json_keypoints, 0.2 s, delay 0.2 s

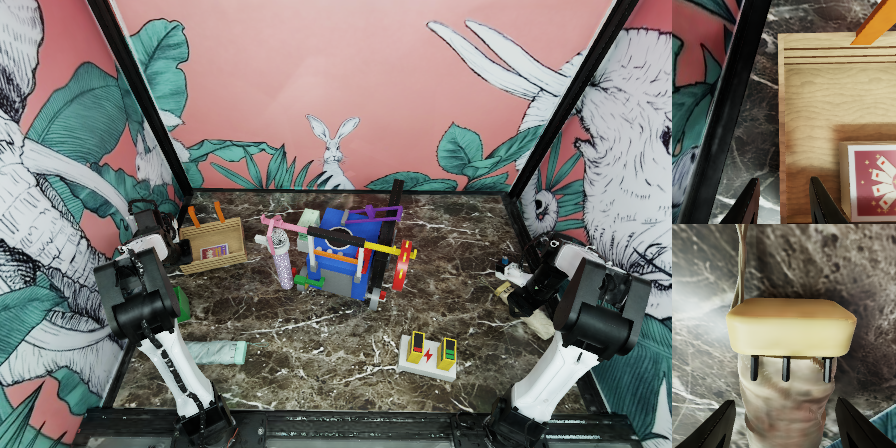R 302 -456 21, -1 0 -100, 57 -82 -1, 71. L 440 507 43, 47 13 -87, 26 -97 0, 35. Camera -122 55 888, 63 0 -77, 0 -100 1
{"right": {"points": [303.6, -455.4, 141.3, 276.4, -418.1, 21.5, 328.1, -493.1, 21.0]}, "left": {"points": [383.5, 492.1, 147.5, 446.9, 480.9, 42.6, 432.6, 534.0, 42.7]}}

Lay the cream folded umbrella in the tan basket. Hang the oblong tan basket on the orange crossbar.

{"right": {"points": [303.6, -455.5, 141.5, 288.2, -435.2, 21.7, 316.3, -476.0, 21.4]}, "left": {"points": [383.6, 492.3, 147.6, 442.5, 497.9, 42.7, 437.1, 517.1, 42.7]}}
